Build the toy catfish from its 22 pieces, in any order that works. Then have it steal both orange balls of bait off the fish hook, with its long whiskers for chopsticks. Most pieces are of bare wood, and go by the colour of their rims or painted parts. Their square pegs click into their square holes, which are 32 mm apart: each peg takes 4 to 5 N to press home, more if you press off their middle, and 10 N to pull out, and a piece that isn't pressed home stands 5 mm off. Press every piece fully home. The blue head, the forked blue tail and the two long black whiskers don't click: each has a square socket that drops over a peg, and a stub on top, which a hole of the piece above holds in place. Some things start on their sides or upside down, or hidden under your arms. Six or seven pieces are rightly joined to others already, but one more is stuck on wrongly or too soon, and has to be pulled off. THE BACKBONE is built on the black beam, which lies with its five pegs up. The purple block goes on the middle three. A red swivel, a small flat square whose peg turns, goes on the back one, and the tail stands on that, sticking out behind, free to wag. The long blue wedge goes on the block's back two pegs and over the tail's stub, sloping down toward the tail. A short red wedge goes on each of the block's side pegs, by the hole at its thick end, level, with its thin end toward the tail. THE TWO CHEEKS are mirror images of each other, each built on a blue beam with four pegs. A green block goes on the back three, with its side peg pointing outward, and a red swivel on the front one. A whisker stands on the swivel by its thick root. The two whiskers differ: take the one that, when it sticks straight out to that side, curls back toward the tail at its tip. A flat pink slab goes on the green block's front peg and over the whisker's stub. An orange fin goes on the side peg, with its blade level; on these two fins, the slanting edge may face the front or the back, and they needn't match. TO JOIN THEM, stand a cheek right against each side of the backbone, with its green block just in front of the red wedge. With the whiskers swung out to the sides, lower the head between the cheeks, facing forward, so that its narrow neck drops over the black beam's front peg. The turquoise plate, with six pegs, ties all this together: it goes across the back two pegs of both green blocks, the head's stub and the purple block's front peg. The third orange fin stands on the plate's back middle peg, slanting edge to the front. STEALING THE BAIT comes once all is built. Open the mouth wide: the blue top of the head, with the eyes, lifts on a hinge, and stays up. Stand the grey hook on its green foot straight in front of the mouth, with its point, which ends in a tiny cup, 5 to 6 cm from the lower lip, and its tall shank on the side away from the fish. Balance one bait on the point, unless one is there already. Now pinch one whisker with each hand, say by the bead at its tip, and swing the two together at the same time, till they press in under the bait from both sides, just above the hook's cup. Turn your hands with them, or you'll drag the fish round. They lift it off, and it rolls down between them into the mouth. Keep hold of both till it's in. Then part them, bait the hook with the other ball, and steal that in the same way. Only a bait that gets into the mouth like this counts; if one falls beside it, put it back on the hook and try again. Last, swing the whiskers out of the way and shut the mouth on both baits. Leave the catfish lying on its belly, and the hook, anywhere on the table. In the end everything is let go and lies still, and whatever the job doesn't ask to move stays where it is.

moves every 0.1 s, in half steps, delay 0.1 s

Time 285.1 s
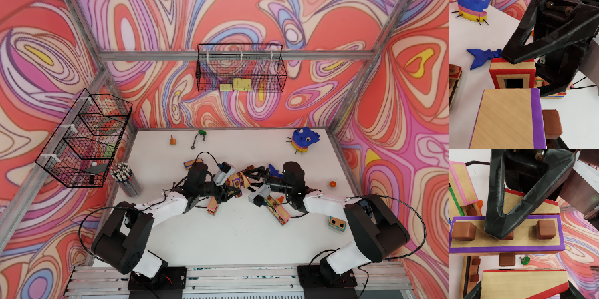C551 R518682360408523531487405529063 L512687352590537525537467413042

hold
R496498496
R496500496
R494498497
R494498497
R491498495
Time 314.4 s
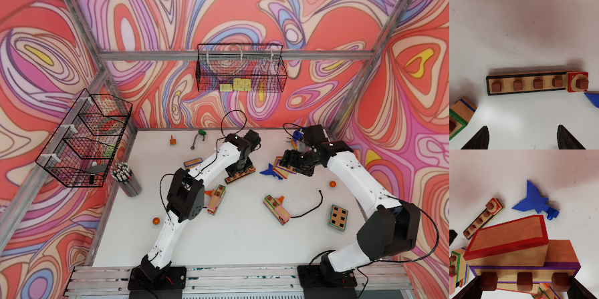C551 R563678373473589537592534484077 L509702380491596525588496548063

R504514536506506497490 L441550499495490529500
R502514536506506497490 L467530492496496517500
R504514536506506497490 L483518492497498510500
R504514536505506495490 L491508493499498508500
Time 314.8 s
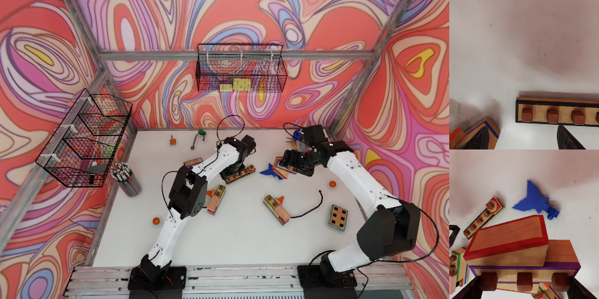C551 R563678373473589537592535484077 L502708382482595524586503552063

R504514536505506495490 L491506489497498506500
R504514536507506495490 L490506487495498507500
R504516536505506495490 L490506485495500509500
R504516536505506495490 L490506485495500507500
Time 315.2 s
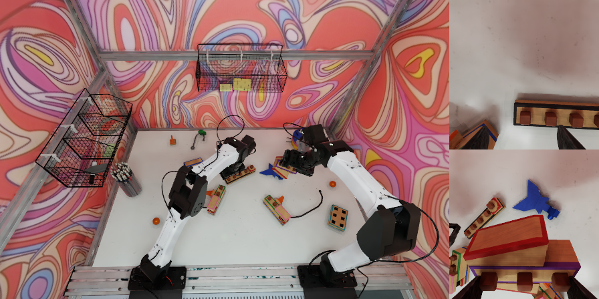C551 R563678373473589537592535484077 L502708382482595525585503552063

R504516536505508495490 L490506485495500507500
R504516536507506495490 L490506485495500507500
R504516538507508495490 L490502487495500507500
R506516538505508495490 L490502487495500507500
R506516538508508497490 L490502487495500507500
R506516538505508495490 L490502485495500507500
R504516538507508495490 L490502485495500507500
R504516536507506495490 L494486481495500507500
R504516538508508497490 L497470476495500507500
R506516538505508495490 L494486481495500507500
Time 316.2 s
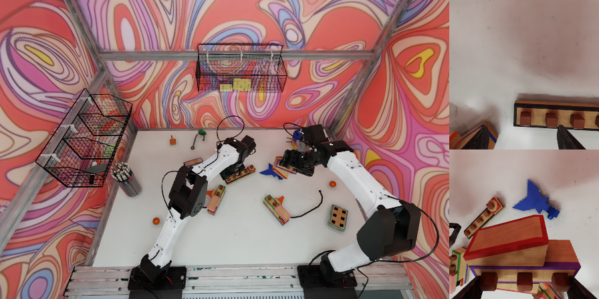C551 R563678373473589537592535484077 L502708382481595524585504552063

R504516538505508495490 L492506487495500507500
R504516538507508495490 L490512487495500507500
R504516538505508495490 L492512485495500507500
R506518538505508495490 L492508485495500507500
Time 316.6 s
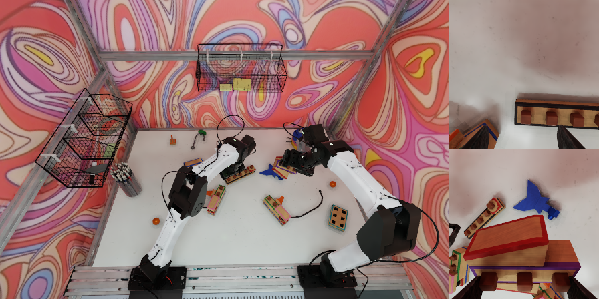C551 R563678373473589537592535484077 L502708382481595524585503552063

R506516538505508495490 L492506485495500507500
R506518538505508495490 L492504485495500507500
R504518538505508495490 L490504485495500507500
R506518536505508495490 L490504485495500507500
R506518538505508495490 L490504485495500507500
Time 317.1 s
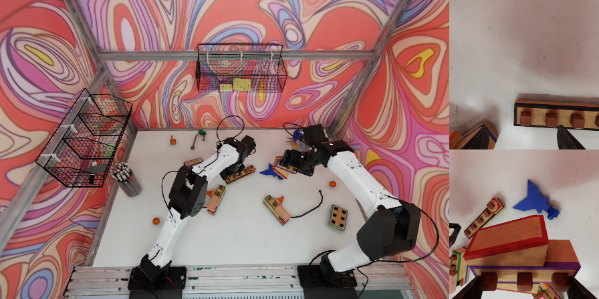C551 R563677373473589537592535484077 L502708382481595524585503552063

R506518538505508495490 L492502485495500507500
R504518536505508495490 L492502485495500507500
R504518536505508495490 L490502485495500507500
R504518536505508495490 L490502485495500507500
R506518538505508495490 L490502485495500507500
R506518538505508495490 L492500485495500507500
R506516536506508497490 L492500487495500507500
R504516536506506497490 L492500487495500507500
